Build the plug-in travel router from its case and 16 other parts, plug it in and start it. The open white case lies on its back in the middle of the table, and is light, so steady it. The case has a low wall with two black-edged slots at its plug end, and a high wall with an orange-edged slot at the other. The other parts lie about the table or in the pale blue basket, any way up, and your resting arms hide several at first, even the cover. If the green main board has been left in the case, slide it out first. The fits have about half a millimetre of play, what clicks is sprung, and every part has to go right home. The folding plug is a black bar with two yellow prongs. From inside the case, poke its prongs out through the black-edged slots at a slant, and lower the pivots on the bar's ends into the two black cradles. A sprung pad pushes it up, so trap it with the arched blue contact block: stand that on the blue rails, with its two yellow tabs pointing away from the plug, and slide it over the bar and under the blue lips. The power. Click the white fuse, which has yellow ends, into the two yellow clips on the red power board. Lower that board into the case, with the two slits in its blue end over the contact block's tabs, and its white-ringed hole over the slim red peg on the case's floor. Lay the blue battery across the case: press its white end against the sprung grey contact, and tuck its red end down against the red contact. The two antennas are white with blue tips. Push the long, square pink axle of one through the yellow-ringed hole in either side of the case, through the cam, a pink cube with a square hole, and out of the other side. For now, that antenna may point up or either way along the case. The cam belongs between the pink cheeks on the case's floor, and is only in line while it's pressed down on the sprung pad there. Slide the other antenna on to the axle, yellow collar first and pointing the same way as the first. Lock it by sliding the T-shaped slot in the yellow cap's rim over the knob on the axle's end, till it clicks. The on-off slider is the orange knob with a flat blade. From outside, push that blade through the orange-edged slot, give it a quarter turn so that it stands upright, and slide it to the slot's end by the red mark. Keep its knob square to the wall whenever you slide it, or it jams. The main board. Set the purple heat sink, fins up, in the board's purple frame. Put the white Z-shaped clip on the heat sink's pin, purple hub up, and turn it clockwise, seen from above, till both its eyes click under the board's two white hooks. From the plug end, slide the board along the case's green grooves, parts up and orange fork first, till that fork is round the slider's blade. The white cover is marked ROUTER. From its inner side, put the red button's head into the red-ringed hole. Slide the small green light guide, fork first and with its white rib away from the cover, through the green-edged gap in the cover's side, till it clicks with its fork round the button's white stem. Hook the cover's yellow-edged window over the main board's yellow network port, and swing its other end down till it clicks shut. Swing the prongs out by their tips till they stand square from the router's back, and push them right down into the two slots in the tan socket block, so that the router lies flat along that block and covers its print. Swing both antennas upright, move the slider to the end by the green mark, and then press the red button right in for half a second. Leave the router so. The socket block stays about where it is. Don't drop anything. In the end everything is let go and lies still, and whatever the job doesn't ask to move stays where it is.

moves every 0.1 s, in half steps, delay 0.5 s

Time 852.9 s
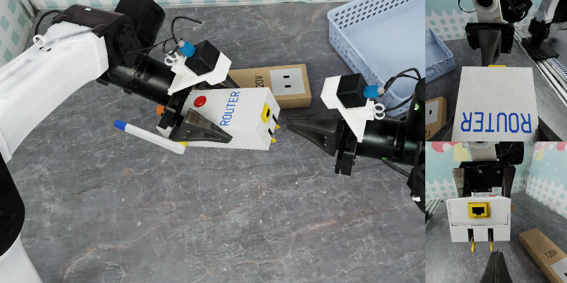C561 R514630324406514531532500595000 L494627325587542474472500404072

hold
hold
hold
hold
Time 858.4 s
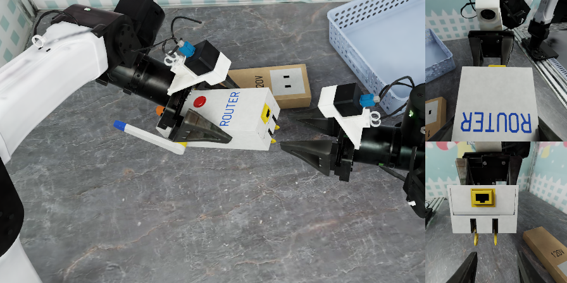C561 R513633323405514529529500596045 L494626325587542474472499404072

R495500490
R495496484
R493494480
R493488474
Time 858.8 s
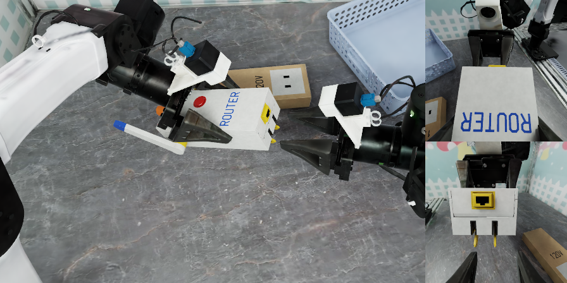C561 R513633323405513529529499596045 L494626325587542474472499404072

R491488480
R491490486
R488496495
R484498497
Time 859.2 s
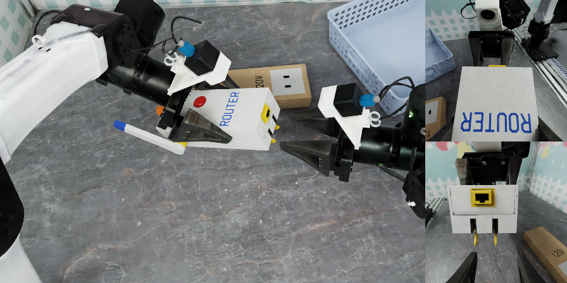C561 R513633322405514529529500596045 L494626325587542474472499404072

R486498499
R486500501
R484500505
R484500505
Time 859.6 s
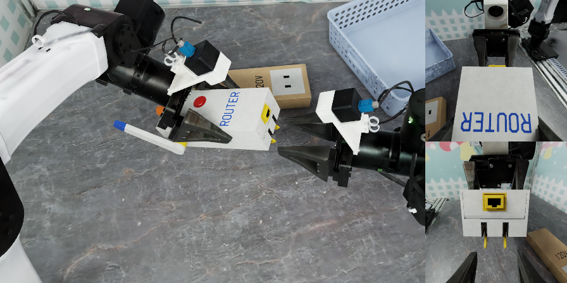C561 R512632320405514528529500596045 L494626325587542474472499404072

R484496505
R486490507
R488486507
R490486507
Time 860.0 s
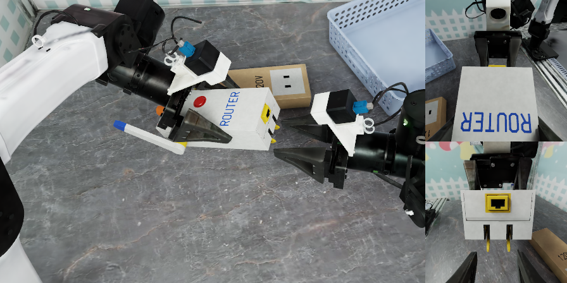C561 R510633320405514528529501596045 L494626325587542474472500404072

R492484506
R492484506
R492484506
R492488504
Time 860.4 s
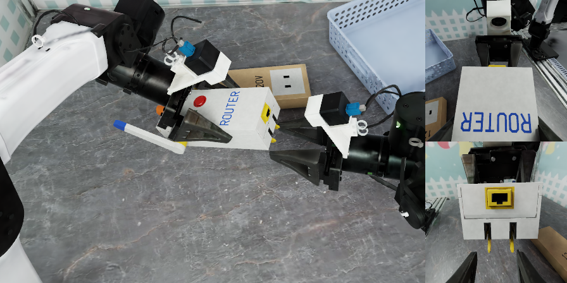C561 R509634320405516528529502596045 L494626325587542474472500404072

R496494502
hold
hold
hold
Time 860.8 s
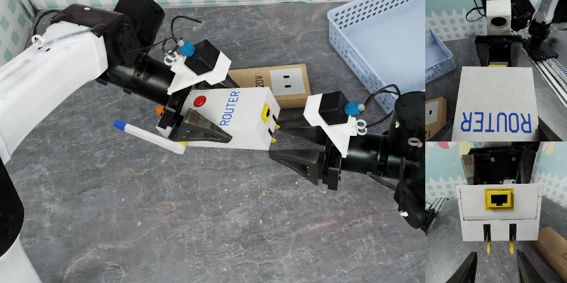C561 R508634320405515528529502596045 L494626325587542474472500404072

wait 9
R502500504500500500492
R504500506500502500492
R502500506500502500484
R502500504500500500486
R502500504500500500491
hold
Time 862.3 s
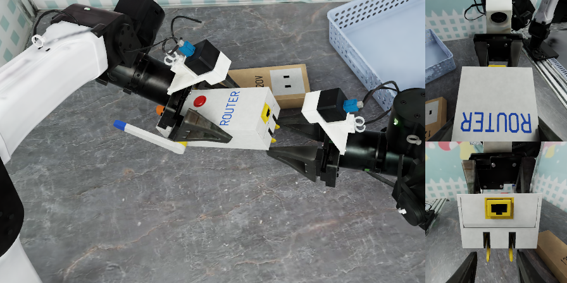C561 R508632320405514528528500596044 L494626325587542474472500404072

hold
hold
R500498498500498502507
hold
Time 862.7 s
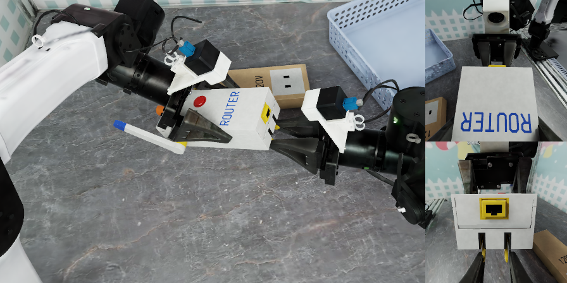C561 R508633321405514529530500596027 L494626325587542474472500404072

hold
hold
hold
hold
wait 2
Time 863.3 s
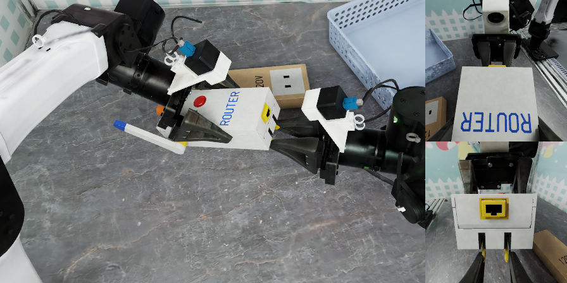C561 R508633321405514529529500596027 L494626325587542474472500404072

R498500498502500502500
R496502496502498504500
R494504496
R496504496502500506500
R496504496502500506500
R498506496502500506500
R496506496
R496506496502500506500
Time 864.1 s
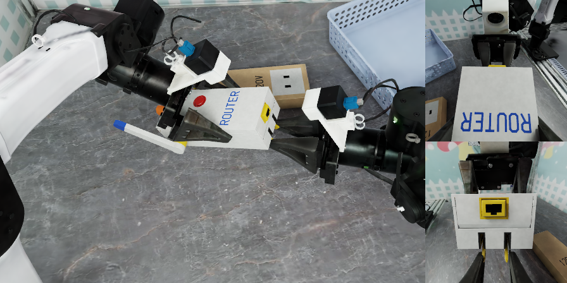C561 R508633322405513528529501596027 L494626325587542474472500404072

R496508496
R494508496502500506500
R494508496
R494508496500502504500
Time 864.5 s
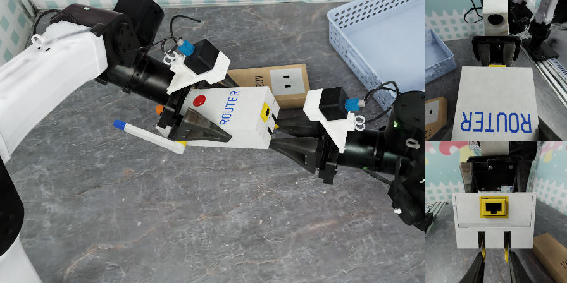C561 R507633322405510528529500596027 L494626326587542474472500404072

R494508496500502504500
R494510494500502504500
R492510496500502504500
R490510497500502504500
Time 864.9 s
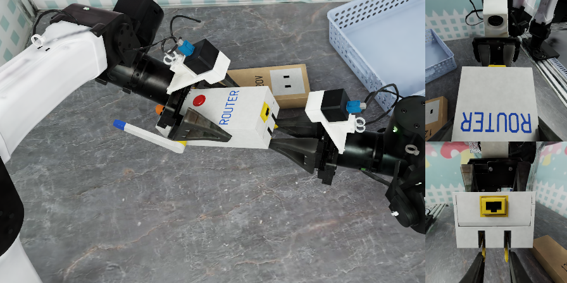C561 R507633322404506528528500596027 L494626326587542475472500404072

R490510497500502504500
R488512495500500504500
R488512495500500506500
R486512495
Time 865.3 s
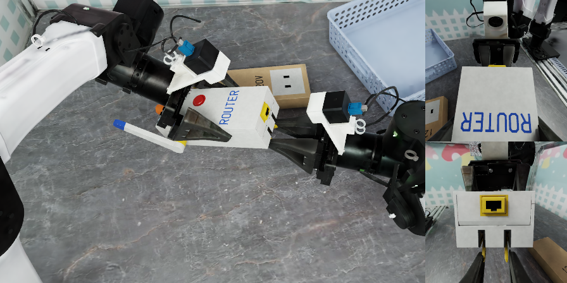C561 R507633322404503528528500596027 L494626326587542475472500404072

R486510493500500504500 L502498496
R486510495500502504500 L502498496
R484510495500502506500 L502498496
R484510495 L502498496
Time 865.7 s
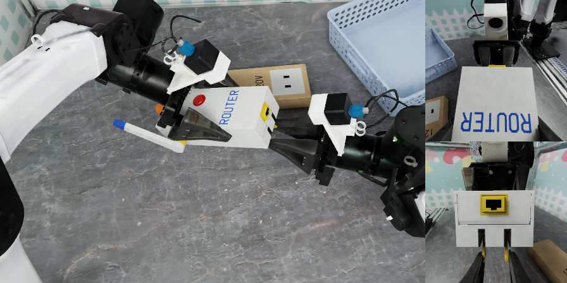C561 R507634323404500528528499596027 L494626326587542475472501404072

R484510495498502506500 L502498496
R482510495 L502498496
R482510495498502506500 L502498496
R480510495496502506500
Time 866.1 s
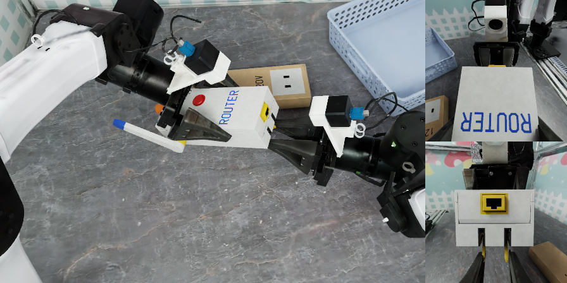C561 R506634323404497528528499596027 L494627326587543475472501404072

R480508497494502504500 L502498498
R482508497492502502500
R484508497492500500500
R484506497494502500500
